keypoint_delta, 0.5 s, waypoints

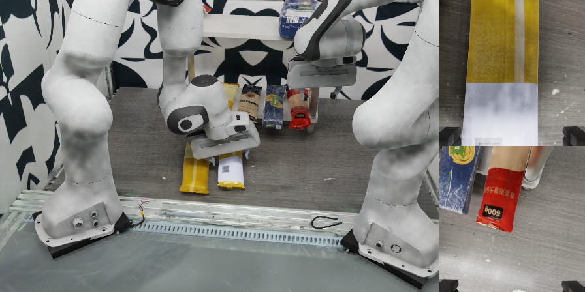R 298 615 1234, 0 100 -1, 99 0 12, 77. L 32 776 1137, 26 96 11, 97 -26 -1, 77. Camera 826, 0 54 84, 100 0 0

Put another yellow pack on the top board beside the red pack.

R500500500495500499504500500 L491510499505500497496502502
